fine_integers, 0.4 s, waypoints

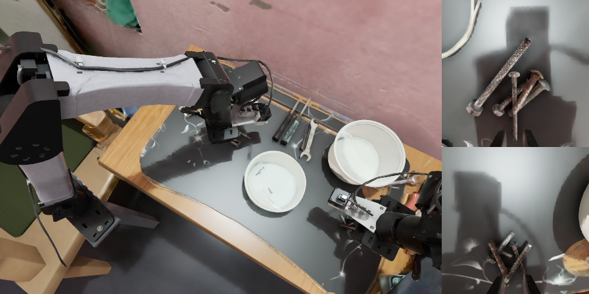R 389 -223 61, 14 14 -98, 98 13 16, 18. L 364 146 42, 10 -5 -99, -64 -77 -3, 16. Camera 165 -11 619, 27 22 -94, 64 -77 0
38876,-22263,6115,20437,23445,3121,1838,36382,14590,4180,29361,-10625,1786,1598

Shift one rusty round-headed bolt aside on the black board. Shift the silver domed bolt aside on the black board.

38301,-21823,5090,17467,26831,2100,1833,36246,14550,4096,29296,-10684,1672,1634
